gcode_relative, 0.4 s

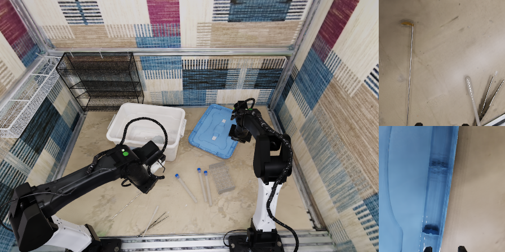R 450 -312 67, 21 -9 -97, -39 -92 0, 21. L 194 102 145, 11 -8 -99, -62 -78 0, 30. Camera -122 -53 886, 63 -2 -77, -3 -100 0

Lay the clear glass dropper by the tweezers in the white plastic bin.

T1 G91 G1 X0.0 Y0.0 Z0.0 A0.0 B0.0 C0.0 S22.1
T2 G91 G1 X-52.0 Y-3.3 Z-60.7 A0.2 B0.6 C6.0 S29.6
